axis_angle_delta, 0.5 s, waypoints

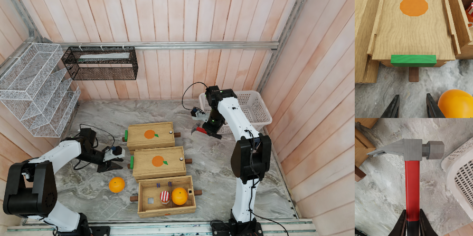R 385 -229 155, 5 5 -100, 80 -60 1, 17. L 271 189 80, 4 -71 -71, -100 -7 1, 33. Camera -119 -62 882, 63 -1 -77, -2 -100 0

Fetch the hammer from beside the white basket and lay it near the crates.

right position: -6.2 -1.7 -2.6; rotation: 0.38 -0.12 0.92 23.1; gripper: 0.0
left gripper: 3.4
